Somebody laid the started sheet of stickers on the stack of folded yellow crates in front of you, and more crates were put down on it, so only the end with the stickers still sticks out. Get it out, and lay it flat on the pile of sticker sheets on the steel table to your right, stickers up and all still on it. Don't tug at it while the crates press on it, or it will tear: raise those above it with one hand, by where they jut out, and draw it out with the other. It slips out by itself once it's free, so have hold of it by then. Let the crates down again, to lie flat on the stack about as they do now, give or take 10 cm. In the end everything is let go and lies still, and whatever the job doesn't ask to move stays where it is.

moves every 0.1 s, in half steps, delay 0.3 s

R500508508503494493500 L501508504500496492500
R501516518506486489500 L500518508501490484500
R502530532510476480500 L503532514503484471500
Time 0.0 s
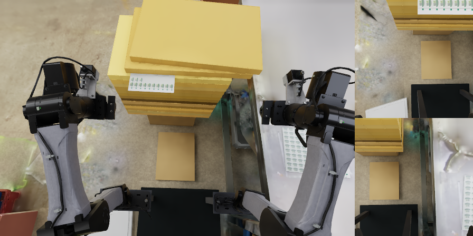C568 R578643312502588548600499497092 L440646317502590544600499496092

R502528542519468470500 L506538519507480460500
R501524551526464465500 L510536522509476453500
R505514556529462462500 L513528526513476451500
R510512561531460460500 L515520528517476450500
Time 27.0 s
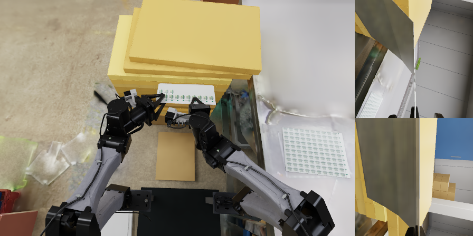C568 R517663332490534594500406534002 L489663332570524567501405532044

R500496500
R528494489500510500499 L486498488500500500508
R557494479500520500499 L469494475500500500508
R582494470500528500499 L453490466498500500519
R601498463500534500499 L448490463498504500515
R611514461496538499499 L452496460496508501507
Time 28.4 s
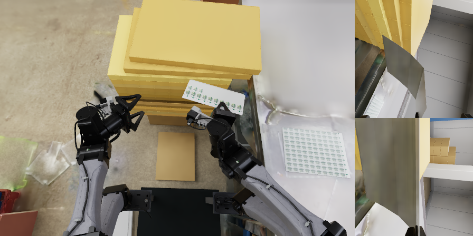C568 R545658324521531593511405529002 L467661325566525571500406534082

R583528466492528500499 L463474487499514496500
R580526469492528500499 L489486486499514494500
R582530468490530500499 L510492486499514494500
R597532465490534500499 L513492491499512494500
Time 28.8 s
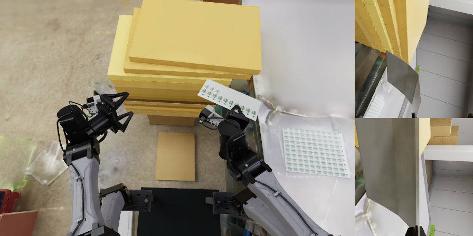C568 R557658321533531589516405527002 L458656325565525572501405531091

R578530469492528500499 L511490494499510494500
R576528469492526500499 L509490496499510494500
R578528471490526502499 L507490497499508494500
R592528468490530502499 L506490499499506496500
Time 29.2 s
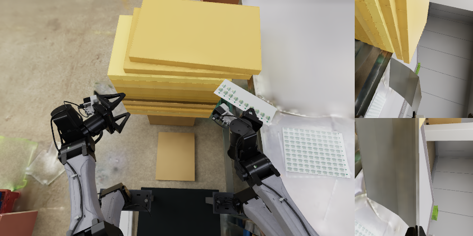C568 R569658318547532582520405526002 L458657324567524570502405532091

R567528475491522504499 L504490499
R559528479491518504499 L502494500
R563530478491518504499
R579528477491522504499
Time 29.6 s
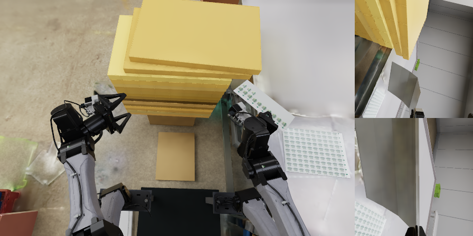C568 R584658315561533572525406522002 L459656323570523568501405532091

R558528483493514503499
R554526486493512503499
R559526489495514505499
R575524486495520505499
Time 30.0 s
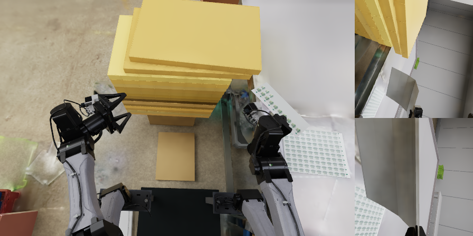C568 R596659311571534562528406519002 L459655323570523567501405532091

R553522492497514505499
R551516492499512504499
R559510491503514504499
R577508485503520504499
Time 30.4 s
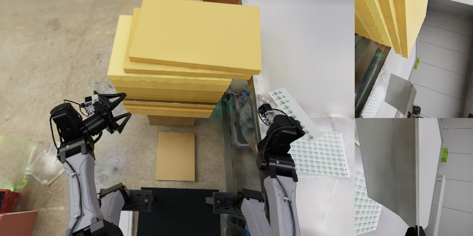C568 R608662307578537550532407519002 L459655323570523567501405532091

R579506485503520504499
R577500487505518503499
R577492487509518502499
R579488489510518500499
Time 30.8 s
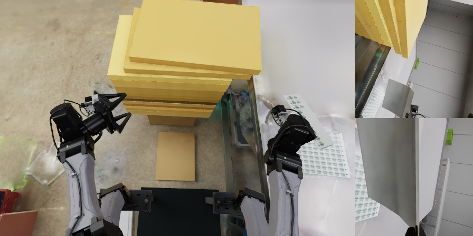C568 R619665303584540538536408517002 L459655323570523567501405532091

R581490489508518500499
R581494489508518500499
R583494486508518500499
R583496484508518500499
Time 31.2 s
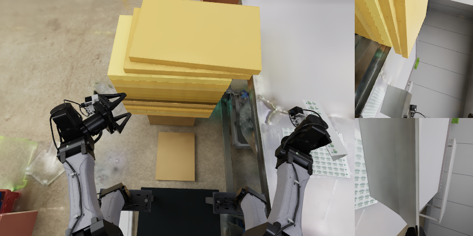C568 R632666298588541525540409511002 L459655323570523567501405532091

R583498484508520499499
R583508484508520500499
R581518485508520500499
R576522484510518500499
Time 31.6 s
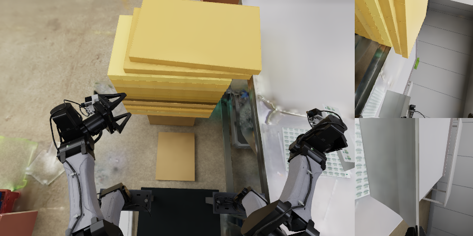C568 R646668293590543512542410506002 L459655323570523567501405532091

R538538495513512502499
R501550506513504502499
R484546513513500502499
R465564507509500504499
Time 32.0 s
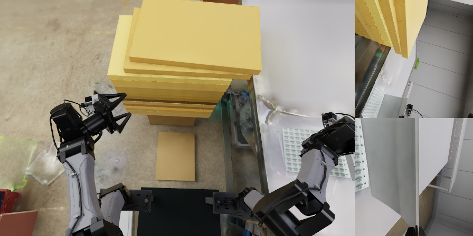C568 R657673289589545501545411502002 L459655323570523567501405532091

R449572512507500507499
R437578510507500507499
R452556505507502505499
R455554498507506503499
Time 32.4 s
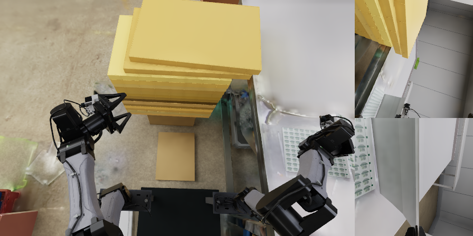C568 R653680290589546503546411500002 L459655323570523567501405532091

R457554498508506500499
R445572500507506503499
R455562496505506503499
R461566497505506505499
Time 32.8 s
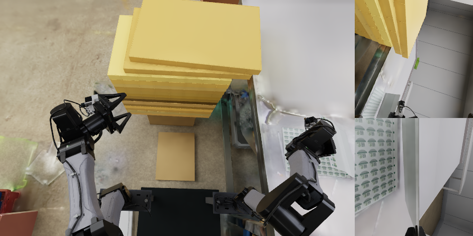C568 R645689292587549504549413499002 L459655323570523567501405532091

R462572495507506503499
R460582493505506505499
R458590494503506506499
R464586495505506503499
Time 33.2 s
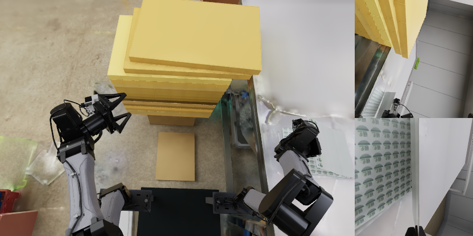C568 R639698293586551505551414499002 L459655323570523567501405532091

R473574495506506501499
R480562492508506500499
R488534492508506499499
R493518493507506497499
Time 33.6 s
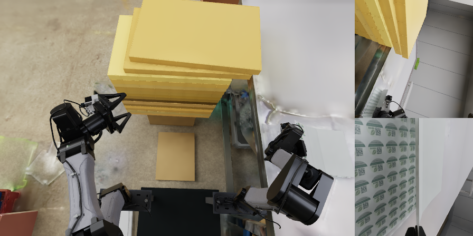C568 R633713293584555504555416501002 L459655323570523567501405532091

R490514490504504499521
R490514488500504500521
R487516484498502502515
R486518482
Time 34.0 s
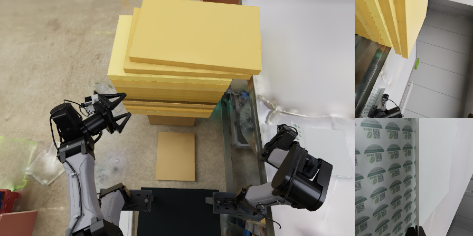C568 R633715294585553505553415496014 L459655323570523567501405532091

R489518484
R494510491
R485504499498502502500
R474498503501500506500
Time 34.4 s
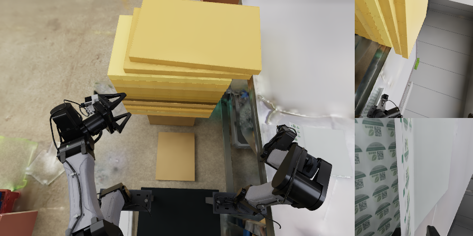C568 R632717292584554504554416496022 L459655323570523567501405532091

R456494502500500510500
R445488498499502515500
R438468495499504516500
R434458494497504517500
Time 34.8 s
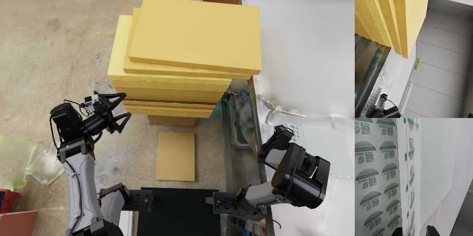C568 R629718294583555505556417496022 L459655323570523567501405532091

R444438492497506515500
R455430486494506513500
R465432478490506512500
R476456472488506510500
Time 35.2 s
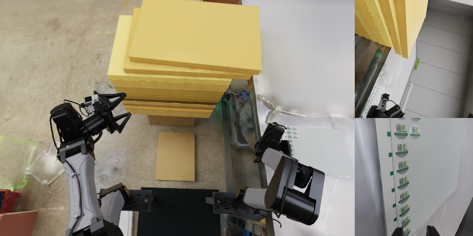C568 R619711297580560509560421494022 L459655323570523567501405532091

R482464471485504509500
R487464474485504509500
R491454483491502506500
R494450491495500505500
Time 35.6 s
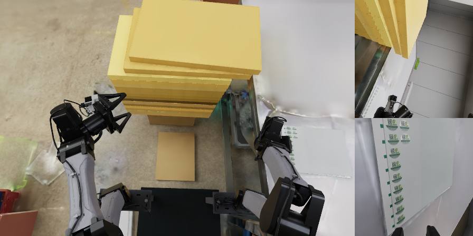C568 R615704296577563507563423492022 L459655323570523567501405532091

R492458489
R491466487495500505500
R492468489495500505500
R492466491
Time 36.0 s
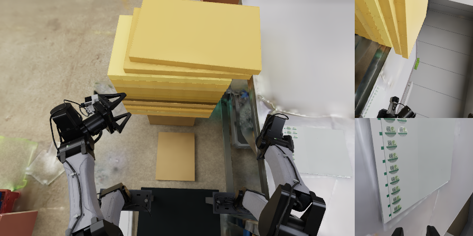C568 R614699295576564505564424493022 L459655323570523567501405532091

R493464493
R495466493
R495472493
R497478493
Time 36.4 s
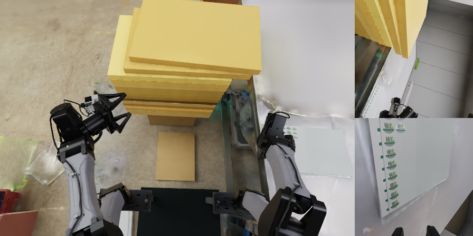C568 R614696295576565504565424494022 L459655323570523567501405532091

R497480494
R497480496
R497480496
R497482496
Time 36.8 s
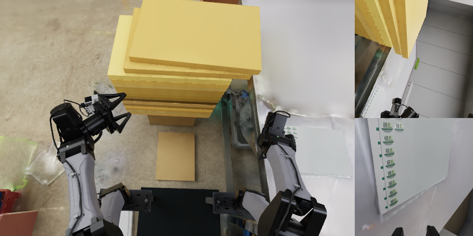C568 R613695295576565504565425494022 L459655323570523567501405532091

R497490494
R497500494
R498504498
hold
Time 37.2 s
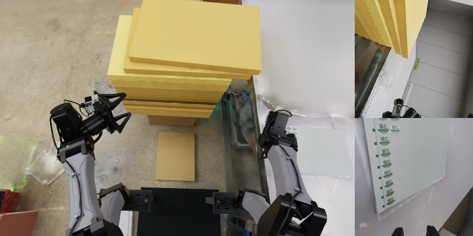C568 R613692294576565504565425494022 L459655323570523567501405532091

hold
hold
hold
hold
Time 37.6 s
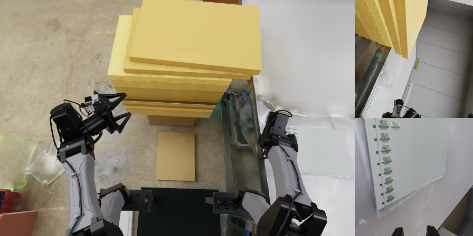C568 R613693294575566503566425495022 L459655323570523567501405532091

hold
hold
hold
hold
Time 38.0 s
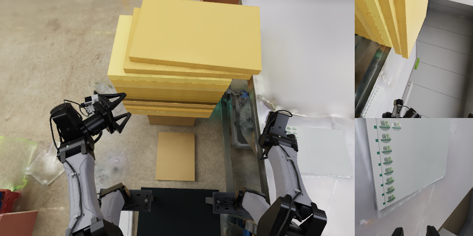C568 R613693294575566504566425495022 L459655323570523567501405532091

hold
hold
hold
hold
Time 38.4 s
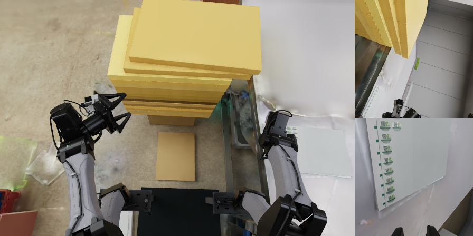C568 R613693294575566504566425495022 L459655323570523567501405532091

hold
hold
hold
hold
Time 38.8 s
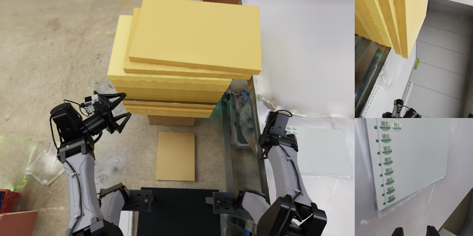C568 R613693294575566504566425495022 L459655323570523567501405532091

done
